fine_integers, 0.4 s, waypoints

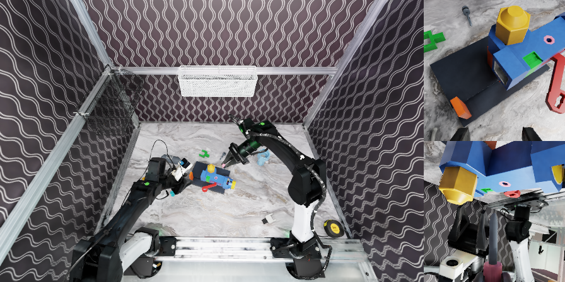R 291 -7 219, -33 74 -58, -83 -52 -19, 12. L 257 164 144, 45 -61 -65, -77 -64 7, 42. Camera -104 45 890, 62 1 -79, 1 -100 0
29070,-746,21876,-21297,10450,9386,1203,25740,16386,14442,23091,-10323,10115,4174

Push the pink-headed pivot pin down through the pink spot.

28063,1781,21167,-20191,11937,11340,0,25729,16388,14431,23094,-10321,10106,4250
